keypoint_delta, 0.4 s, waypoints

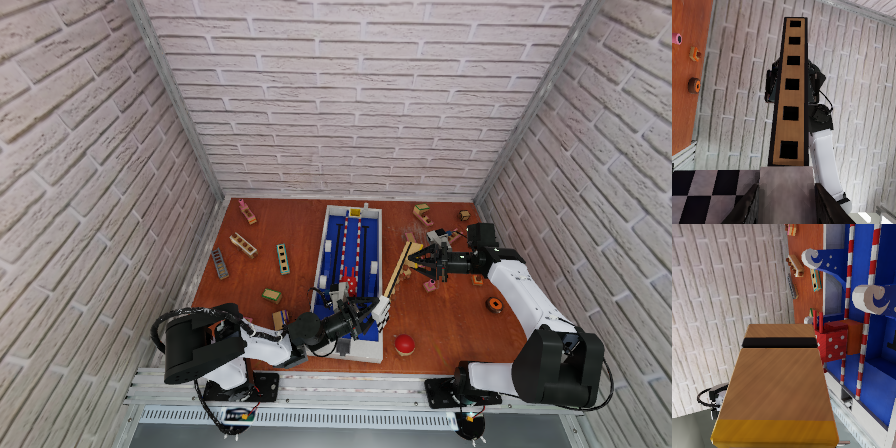R 219 648 392, -94 29 20, 27 96 -10, 31. L 108 666 273, 90 -15 42, -23 -96 17, 37. Camera 890, 1 78 63, 100 -1 0

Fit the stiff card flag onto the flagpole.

R498497500507525493489466499 L512504490494532519478462533
